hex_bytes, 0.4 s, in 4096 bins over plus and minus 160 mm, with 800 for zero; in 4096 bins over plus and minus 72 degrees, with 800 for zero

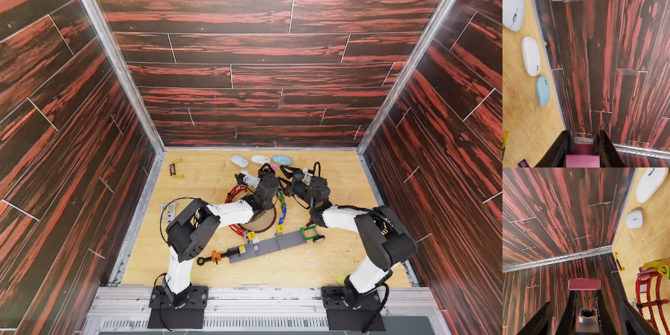R 126 708 528, -64 8 76, -8 98 -17, 67. L 65 706 553, 9 17 98, 6 -99 16, 28. Camera 911, 0 78 62, 100 0 0

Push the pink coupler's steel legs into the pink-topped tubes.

8058098097F38067FE4957FC8047FF800800800D7D
